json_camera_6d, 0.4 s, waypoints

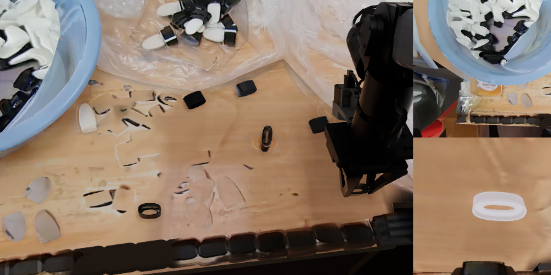R 202 64 733, -1 70 71, 99 -8 9, 31. L -322 -42 443, -11 2 99, 99 -10 11, 92. Camera 699, 4 -45 -89
{"right": {"position": [0.202, 0.064, 0.733], "rotation": [-0.120, -0.705, 0.699, 0.993, -0.078, 0.092], "gripper": 0.031}, "left": {"position": [-0.322, -0.042, 0.443], "rotation": [-0.103, -0.995, 0.006, 0.989, -0.102, 0.107], "gripper": 0.092}}

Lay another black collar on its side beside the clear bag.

{"right": {"position": [0.201, 0.069, 0.739], "rotation": [-0.114, -0.678, 0.726, 0.993, -0.074, 0.087], "gripper": 0.043}, "left": {"position": [-0.322, -0.042, 0.443], "rotation": [-0.103, -0.995, 0.006, 0.989, -0.102, 0.106], "gripper": 0.092}}
